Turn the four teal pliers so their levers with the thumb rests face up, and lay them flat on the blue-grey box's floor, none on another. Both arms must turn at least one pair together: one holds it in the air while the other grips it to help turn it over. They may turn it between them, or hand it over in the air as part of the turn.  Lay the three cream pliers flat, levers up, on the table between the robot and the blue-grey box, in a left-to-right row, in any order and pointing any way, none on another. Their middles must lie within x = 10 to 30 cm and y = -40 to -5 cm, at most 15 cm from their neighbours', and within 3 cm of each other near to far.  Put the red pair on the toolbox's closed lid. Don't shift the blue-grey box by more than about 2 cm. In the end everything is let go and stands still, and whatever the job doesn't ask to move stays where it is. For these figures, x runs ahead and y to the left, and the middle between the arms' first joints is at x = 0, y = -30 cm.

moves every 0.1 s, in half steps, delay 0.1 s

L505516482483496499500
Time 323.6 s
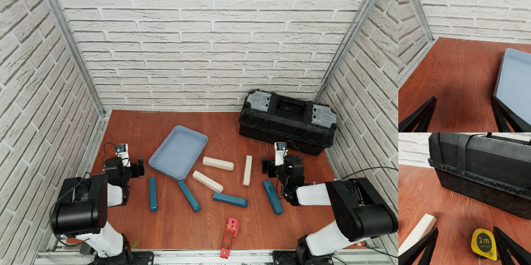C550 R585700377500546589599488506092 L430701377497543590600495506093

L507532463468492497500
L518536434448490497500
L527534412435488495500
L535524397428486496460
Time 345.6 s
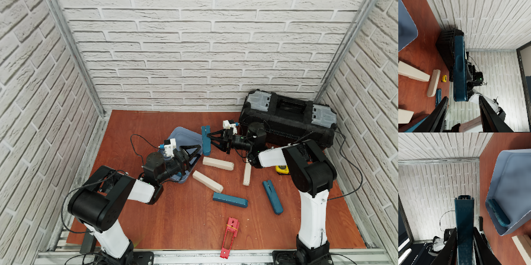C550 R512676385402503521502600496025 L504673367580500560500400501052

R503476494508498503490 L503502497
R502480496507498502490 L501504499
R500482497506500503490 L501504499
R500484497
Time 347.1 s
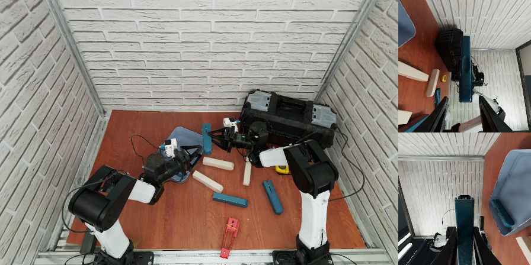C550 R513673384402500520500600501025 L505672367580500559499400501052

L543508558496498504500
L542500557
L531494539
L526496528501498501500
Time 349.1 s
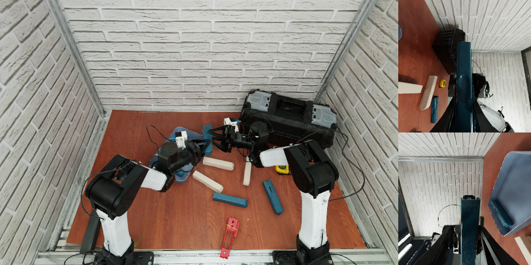C550 R513673385402500520500600500051 L514673377580502559501400503025

R522496485500494500500 L479490486504504499490
R542492472500492500500 L459486473504508499490
R572526455488488484500 L441510484508514523490
R594554448477486469500 L434524499511518547490
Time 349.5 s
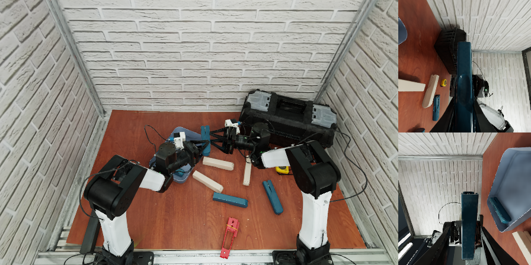C550 R516674382402502519501600499051 L511674377581504559502400503025

R582544456483486464509 L442542508513522564490
R564528460489484464509 L453558505511524574490
R548528452487482466505 L459570497510526578490
R543528446489480467500 L459574491510526581490
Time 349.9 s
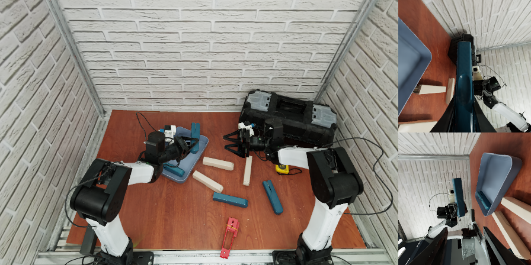C550 R530677379403519516518598495059 L500678382580522556530405495025

R550538437486482461500 L452588498508526585490
R560548436483484455500 L443598506507524589490
R569556430481480447500 L443586515514522591490
R576560424478476441500 L444580513514522591490
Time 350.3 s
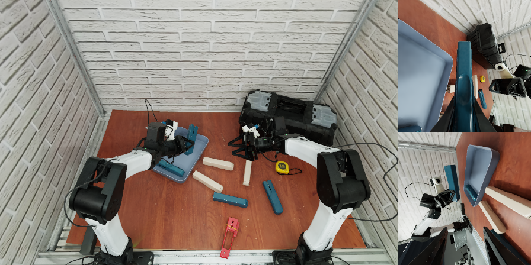C550 R537680373408537508537593494059 L495686385571548551564425482025

R592562417479470430500 L451566512518524590490
R607568412476466421500 L458550517522526589490
R615564415479468413500 L459548524524524587490
R619552420484470409500 L461550525521522584490
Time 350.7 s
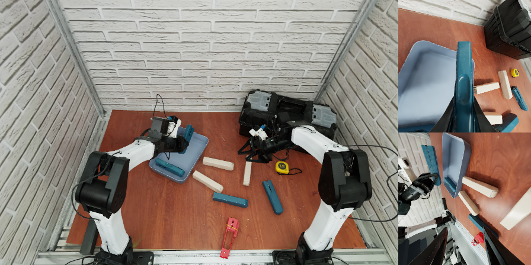C550 R549685366424566499566576500059 L488692391552568552586460467025

R616554414484470406500 L464554526518516573490
R615550412484470406500 L469550526516512561490
R612548418486472409500 L478552509508508539490
R612552421485474410500 L489550500503504521490
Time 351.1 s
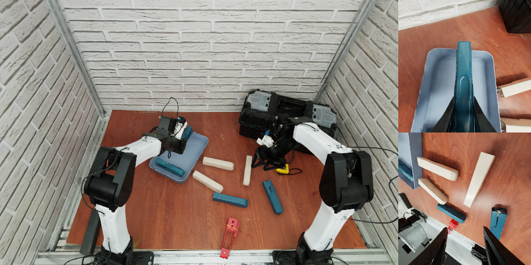C550 R565692357460591489591541509059 L484699395532577555590494456025

R596556439487482422500 L495532494501502510490
R579554459494488435500 L497522491
R552540465493492457500 L499512493
R531530466490496474500 L500506494496498501490
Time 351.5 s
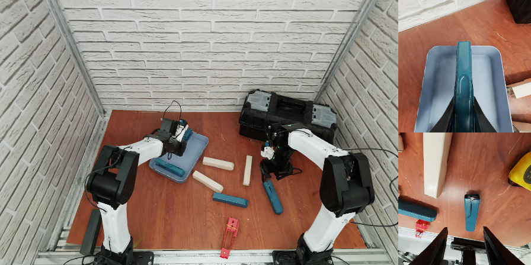C550 R576701349496598483598508519059 L483702395529578556589500454025

R518514475491500487500 L500506494
R511506479492502491500 L500506494
R506504483492502494500 L500506494
R506504483493502495500 L502506496
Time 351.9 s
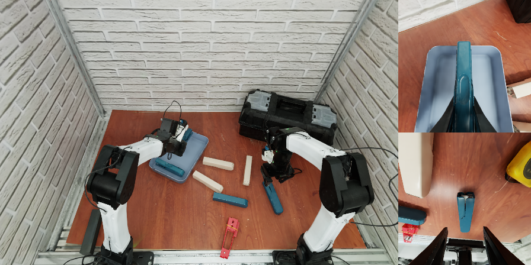C550 R579703347502598482598502521059 L483702395529578556589500454025

R505504482493502495500 L502506496
R503504483493504495500 L502506496
R502502485493502495500 L502506496
R502500487494502497500 L502506496
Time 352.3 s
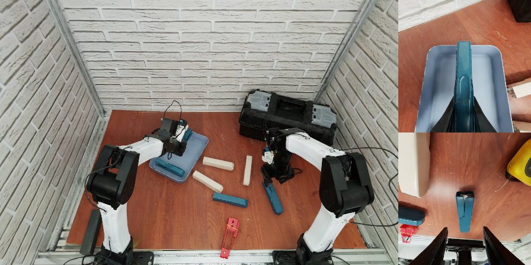C550 R579703347503598481598501520059 L483702395528578555589500454025

R503500489493502498500 L501504499
R503500489494502500500
R503500492
R502500496
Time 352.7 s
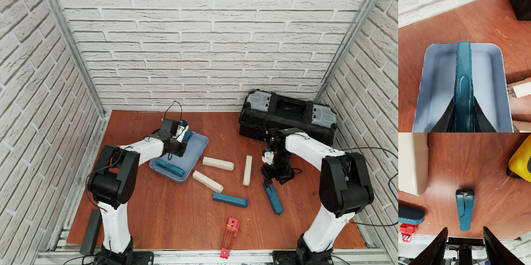C550 R579703345504598480598500520059 L484703395528579555589499455025

hold
hold
hold
hold
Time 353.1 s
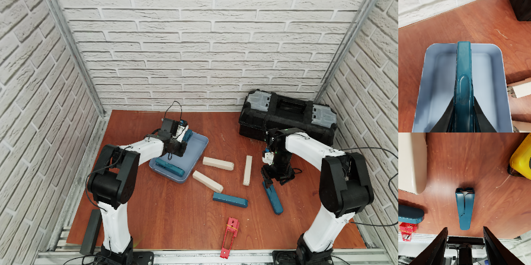C550 R579703345504598479598500520059 L484703395528579555589499455025

R498536504503500500500 L500530506504502499490
R500570508506498500500 L500560508
R500584506506498500500 L498576507
R500582508507498502500 L494580500
R498560513508498503500 L494556500
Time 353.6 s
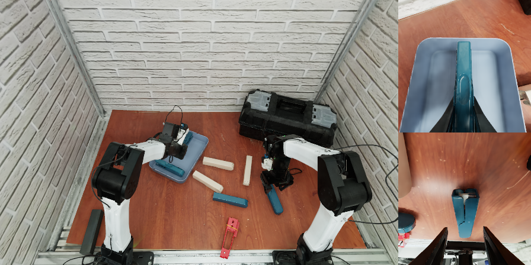C550 R580711342505597476598500520059 L484711395528579554589499455025

R500544511507498502500 L494536503504500499490
R497530511506498500500 L496520501
R498522507 L493516498
R498516507 L493512495
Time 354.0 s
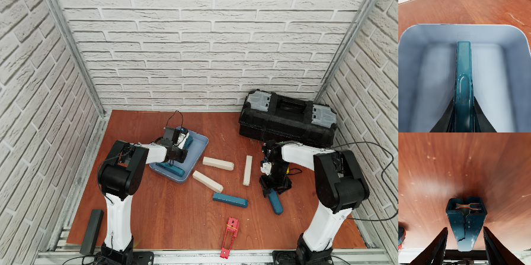C550 R580717341504597477598500520059 L484716396528579555589499455025

R500510508 L492512494
R500508508503500500460 L493512493499500501514
R500508508501500501460 L492514491499500501513
R500508508503500500460 L492514491499502501512
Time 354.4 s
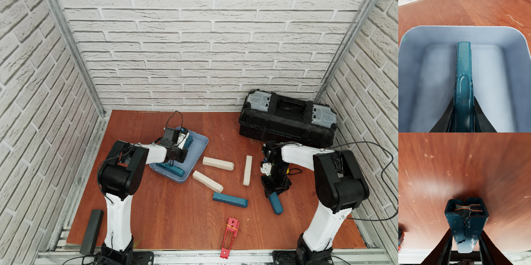C550 R580717341504597477598500520036 L484716396528578556589499455031

R500508508503498500471 L492512491
R498508507501498501471 L493512493
R500508508501500501471 L496508493
R500508508 L499470499
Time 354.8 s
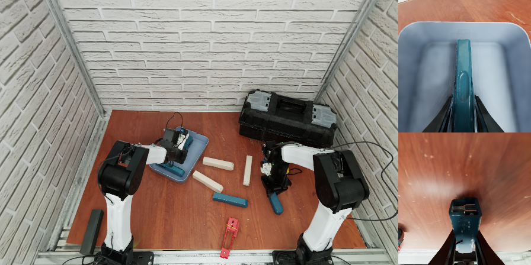C550 R580717341504597478598500520029 L484717395528578555589499455037

R498508507 L500434503503502500500
R499470501 L500420503
R500432497 L503410506
R469400499509504516490 L499418499501500499500
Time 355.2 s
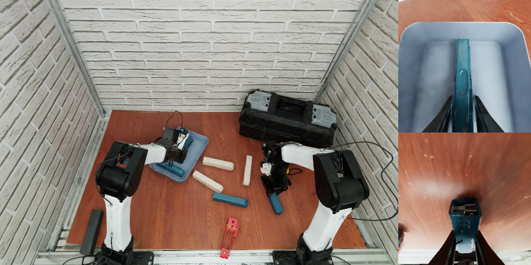C550 R580717341504597477598500520029 L484714394528579554589500455037

R438372503516510529490 L492436486497500500500
R401370529532514546490 L484424465493500501500
R372382550542514557490 L479400454492500500500
R362396557542516562490 L499390425491504487520
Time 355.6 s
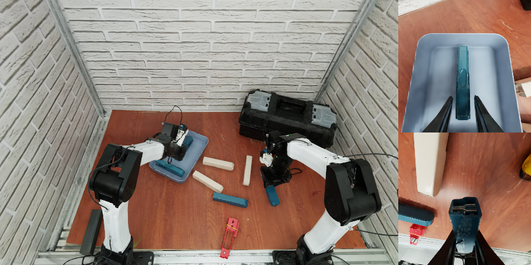C550 R572702346492599490598510517029 L483707392527581552589499455037

R357398564544516565490 L521396402488508475520
R359400563544518565490 L542400390489514464510
R360400561546518567490 L555410386487516460500
R359394563547518568490 L568408388489518456500
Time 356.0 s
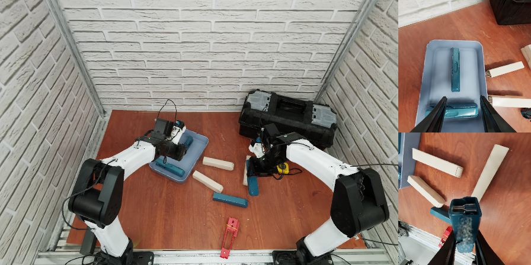C550 R553693353466594509593532515029 L484690381537578551587490452056

R360390564548516570490 L569402392492518453500
R360378567550516571490 L569402395493518452500
R359364568554514573490 L569402398498516450500
R376390563546514561490 L567414408497516456500
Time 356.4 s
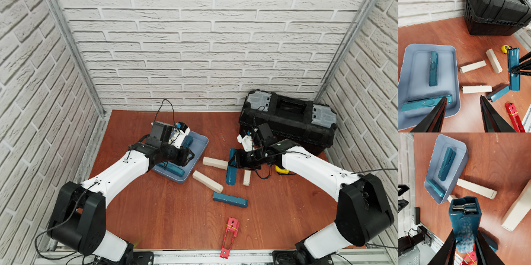C550 R534685360444578528583553516029 L493677366556568547579473444056

R393420558538514550490 L564424419500514459500
R424428535527508538490 L549450447498510472500
R448434515520504528490 L532478464495506483500
R472438505516502520490 L519486482496504490500
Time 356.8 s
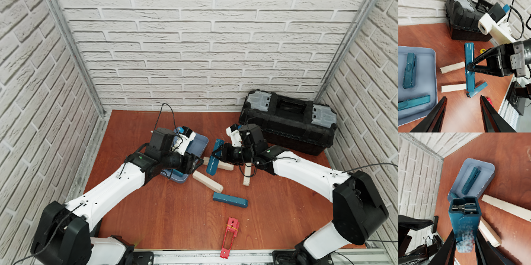C550 R519678365432562540572567520029 L502669355569559542570461440056

R483442505515500516490 L510488488499502493500
R488448505514500512490 L510486490499502493500
R491452505514500512490 L509486489500504494500
R491450505515500510490 L507484490500504494500
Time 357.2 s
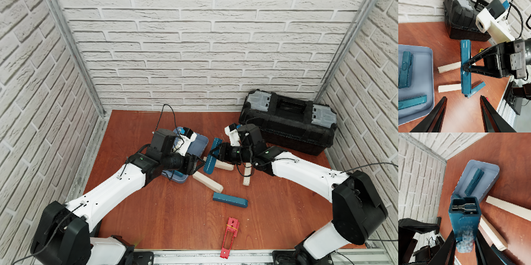C550 R517677366430559541570568520029 L502670354570559541569460440056

R491452505515500510490 L509484492500504494500
R494456503514500509490 L507486493
R496464501510500507490 L506486495
R497480500506500503490 L503486497
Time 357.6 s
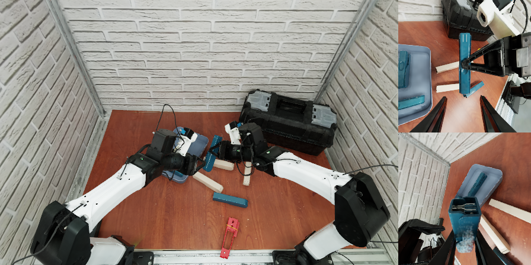C550 R516673366429555543568570523029 L503669354571558540568458440056

R497496500 L501488499
L500490500
L500494500
hold
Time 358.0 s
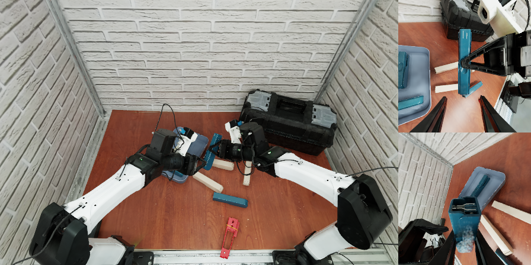C550 R516670366428553544567570525029 L503668353572557540567458439056

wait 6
L526498528506496497500
L550498551512494495500
L562516558510496496500
L555536556504494499500
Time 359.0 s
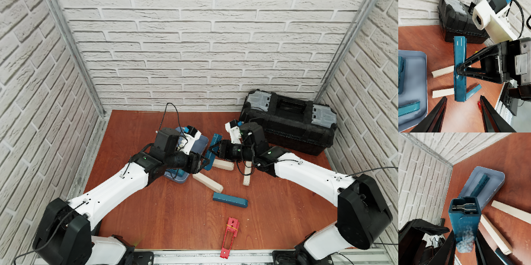C550 R516671366428553544567570525029 L508668355573555540566458437056

L535542541501494501500
L527536529500494503500
L516524520
L509518516500496503500
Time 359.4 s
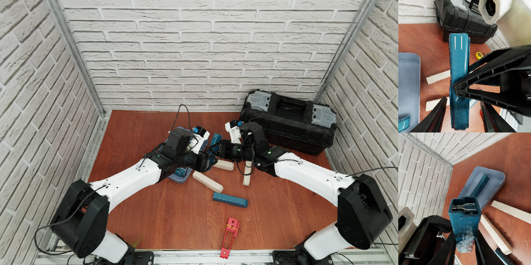C550 R516671366428553544567570525029 L515674359573555540566458438056

L502516514
L498516513
L497516511498496504460
L497516511498496504460
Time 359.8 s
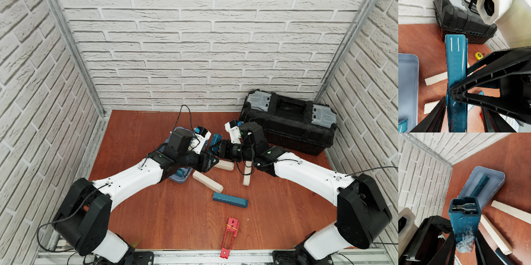C550 R516671366428554544567570525029 L516674360573555540566458438047

L497516511498496504463
L507508502497502500476
L507508502497502500476
L506508500499502501476
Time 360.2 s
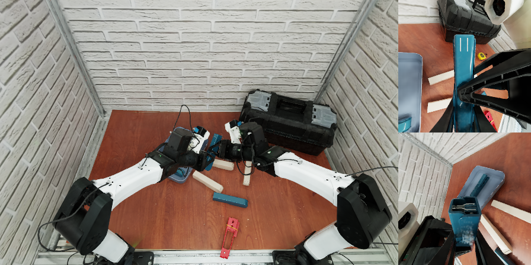C550 R516671366428554544567570524029 L515675361572556541568459439025

R497496500501500501530 L503506500
R497496500501500501530 L501506499
R496496498501498501527 L501506499
L496500501
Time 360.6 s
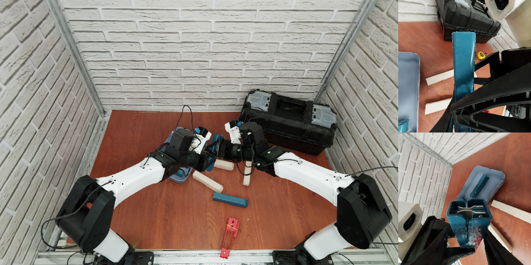C550 R516671366428554544567570524058 L516676361572557540567458439025

L493496504
L493496504
L493496504
R525504480494498497500 L483506505500502500490
R547506456489496494500 L471516510500506500490
R572504419493470471500 L447542519491504514490
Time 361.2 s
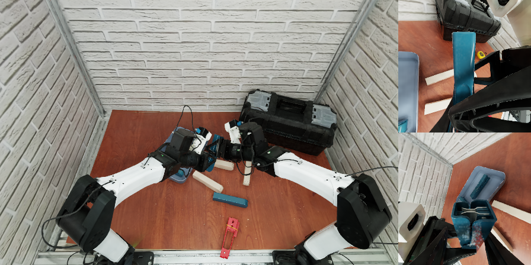C550 R516671366428554543567570525059 L516676361572557539567458439025

R593502392499446452500 L430570521481502529490
R586542387497424435494 L423586528473496547490
R573582391493412425494 L422586534471492560490
R565608396492408415500 L428574537472492564490
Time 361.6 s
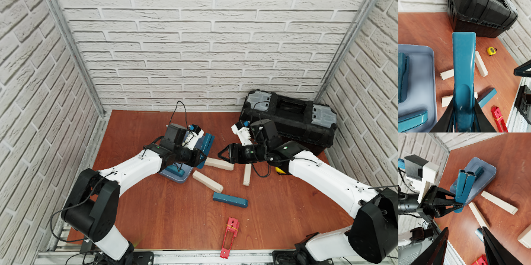C550 R527669357433567532573554542055 L507683368564567537573462443025

R567616399496410408500 L429568536473492566490
R569602409502412411500 L430568530472492564490
R565584418506412415500 L427570524471490565490
R564586427503416418500 L431572526471490563490
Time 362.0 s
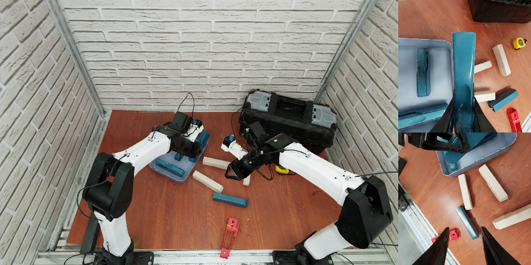C550 R534683347457590510565523573053 L501688378543584532583477449025

R563594430500420418500 L434570529472492561490
R558598430497430426500 L447570528478494553490
R554598431494440435500 L458568525483494543490
R543576446492462456500 L468560510486496529490
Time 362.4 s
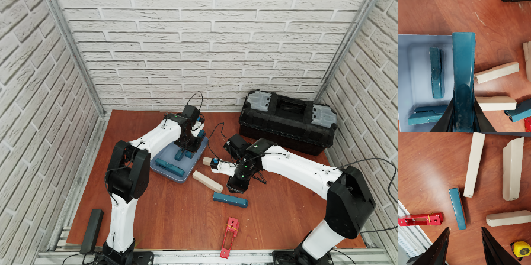C550 R537695340486599505535500594053 L498696387522594526588493453025

R528550463491480473500 L476550501489498518490
R521524478492492486500 L481534491491500514490
R519514479493496490500 L482524489494500511490
R521514475490496490500 L482522489494500511490
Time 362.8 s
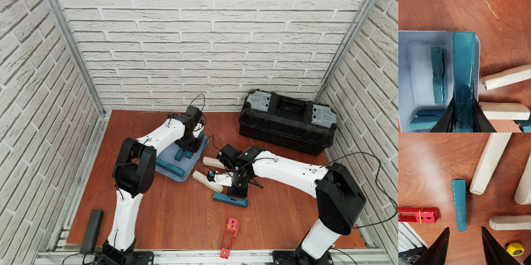C550 R538701337497600504524497597053 L497700389516596524589497454025

R522514474490498490500 L482522489493500510490
R524514473489498488500 L482522489493500510490
R522514471489498488500 L483522488493500510490
R522514471488498490500 L485520490493500510490
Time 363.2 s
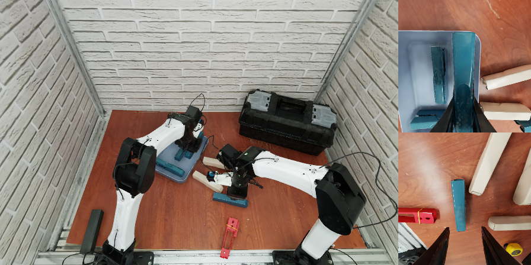C550 R538701337497600505523496597053 L496701389515596524589497454025

R521512475489500491500 L486514491495500507490
R515508484492500494500 L492508494
R509502492 L494502497
R503500497 L497502497
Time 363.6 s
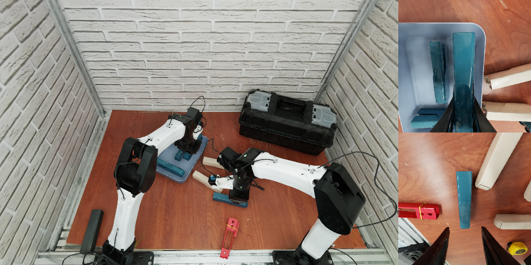C550 R541703334501600501523499597053 L495703388512597522589499454025

L497502497
L497502497
L497502497
hold
